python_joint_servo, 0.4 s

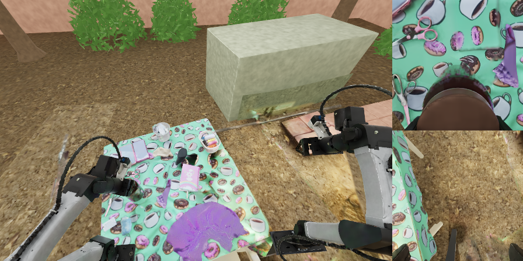R joints -13 77 99 -85 -6 -12, 272 -444 323, 47 0 -88, 0 -100 0, 93. L joints -17 63 57 -62 0 -1, 232 330 180, 37 -11 -92, -27 -96 0, 65. Camera -81 25 875, 66 -2 -75, -6 -100 -2
right.servo_j([-0.232, 1.347, 1.728, -1.481, -0.112, -0.207])
right.gripper.move(0.093)
left.servo_j([-0.293, 1.102, 1.000, -1.078, -0.001, -0.021])
left.gripper.move(0.065)

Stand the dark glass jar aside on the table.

left.servo_j([-0.167, 1.050, 0.839, -1.045, 0.009, 0.021])
left.gripper.move(0.052)
